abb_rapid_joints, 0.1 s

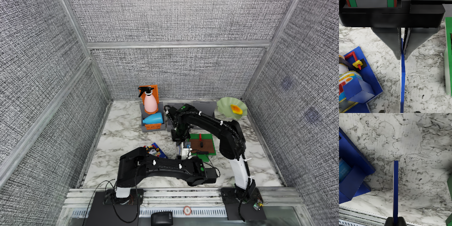R joints 46 122 110 -81 -16 38, 247 17 117, -22 16 -96, 9 -98 -18, 4. L joints -85 108 80 -74 -51 -91, 161 7 141, 78 20 -60, 10 -97 -20, 25. Camera -156 56 856, 66 1 -75, -1 -100 -2
T_ROB_R: MoveAbsJ [45.5,122.5,110.0,-80.6,-15.6,38.2], vmax, fine, tool0;
T_ROB_R: g_MoveTo 3.6;
T_ROB_L: MoveAbsJ [-84.8,108.5,80.3,-73.5,-51.5,-90.6], vmax, fine, tool0;
T_ROB_L: g_MoveTo 25.4;

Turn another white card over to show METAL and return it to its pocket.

T_ROB_R: MoveAbsJ [45.5,123.0,110.2,-80.9,-15.5,38.1], vmax, fine, tool0;
T_ROB_R: g_MoveTo 0.0;
T_ROB_L: g_MoveTo 24.5;
